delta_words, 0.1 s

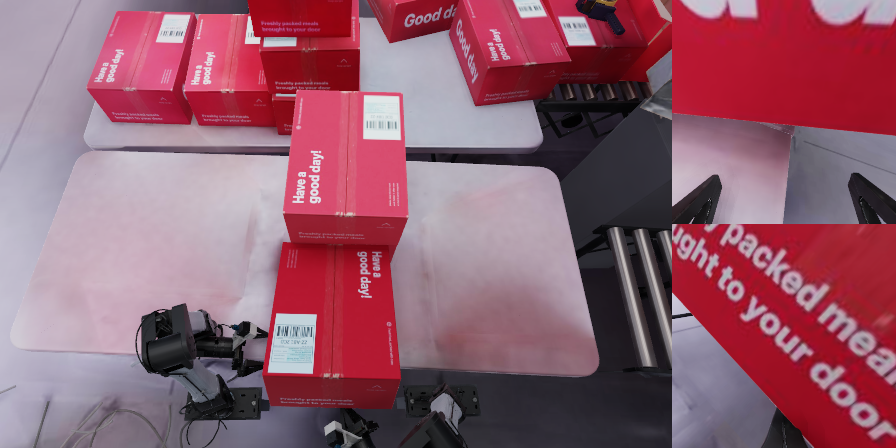R 26 1135 11, -42 21 88, 73 -50 47, 0. L -196 1195 154, 95 30 -2, 10 -36 -93, 94. Camera 1248, 1 91 42, 100 -1 0

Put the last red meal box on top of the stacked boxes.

R left 11 up 28 away 3 tipaway 7 ccw 4 L right 6 up 6 near 3 tipnear 2 cw 1 tipright 1 open 1
